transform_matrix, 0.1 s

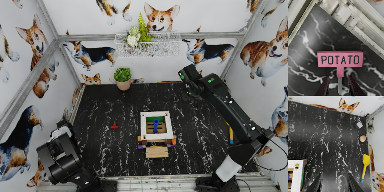R 365 -189 313, 59 -20 -78, 1 -97 25, 42. L 166 469 30, -15 21 -97, 79 61 0, 31. Camera -130 61 891, 64 -1 -76, -3 -100 -1
right matrix: 0.809 0.006 0.588 0.365 0.154 -0.967 -0.202 -0.189 0.567 0.254 -0.783 0.313; gripper: 0.042
left matrix: -0.592 0.791 -0.155 0.166 0.763 0.612 0.208 0.469 0.259 0.005 -0.966 0.030; gripper: 0.031

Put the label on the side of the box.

right matrix: 0.810 0.005 0.587 0.365 0.153 -0.967 -0.204 -0.189 0.566 0.255 -0.784 0.313
left matrix: -0.580 0.800 -0.156 0.166 0.773 0.601 0.206 0.474 0.259 -0.001 -0.966 0.018; gripper: 0.030
